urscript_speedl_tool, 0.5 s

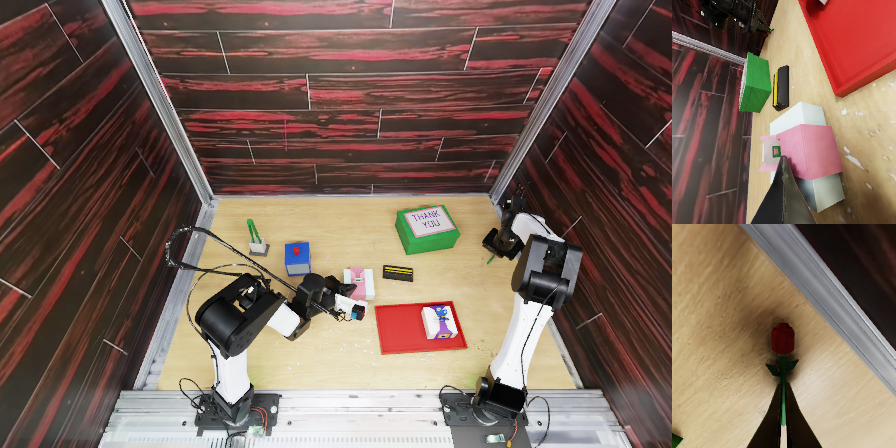R 534 869 578, 17 97 17, 70 1 -71, 5. L 42 829 437, 75 36 56, -6 87 -48, 0. Camera 883, -1 77 64, 100 1 0

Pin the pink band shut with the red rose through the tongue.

speedl(in_tool([-0.023, -0.041, -0.127, 0.09, -0.05, -0.08]), a=5) # right
rq_move(252) # right
speedl(in_tool([0.000, 0.000, 0.000, 0.00, 0.00, 0.00]), a=5) # left
rq_move(255) # left
